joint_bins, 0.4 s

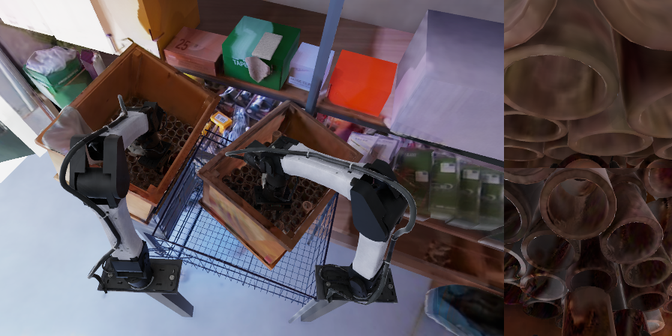R joints 49 105 81 -72 -16 42, 168 -43 925, -28 11 -95, 10 -98 -14, 56. L joints 1 108 78 -61 1 -71, 340 311 885, -2 0 -100, 95 -32 -2, 27. Camera -179 0 1715, 54 1 -84, 4 -100 1

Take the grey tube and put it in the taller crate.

128 128 127 129 128 128 0 128 128 129 126 129 128 125
